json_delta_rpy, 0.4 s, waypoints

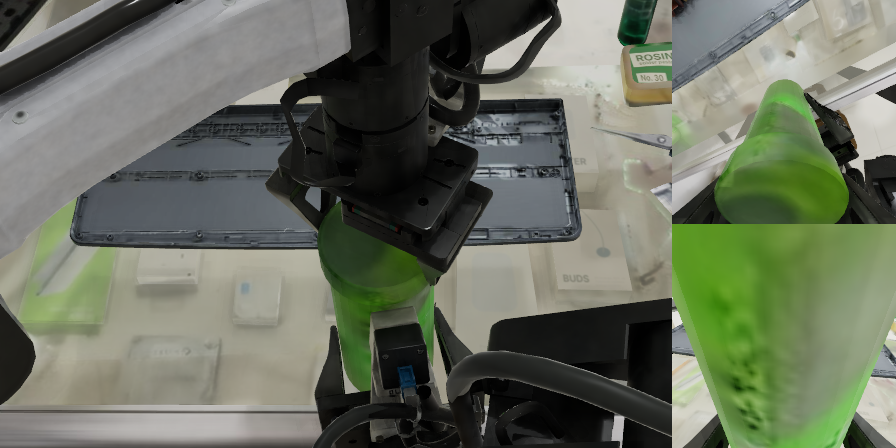R 224 -5 56, 99 16 -5, 16 -99 2, 72. L 231 -2 172, 0 1 -100, -48 -88 0, 78. Camera -110 -21 694, 56 7 -82, 3 -100 -7

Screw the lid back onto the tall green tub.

{"right": {"position": {"x": -0.7, "y": 0.3, "z": 0.4}, "rotation": {"roll": 0.2, "pitch": 0.0, "yaw": 0.4}, "grip": 0.67}, "left": {"position": {"x": -1.0, "y": 1.4, "z": -2.0}, "rotation": {"roll": 0.8, "pitch": 0.2, "yaw": -5.1}, "grip": 0.73}}
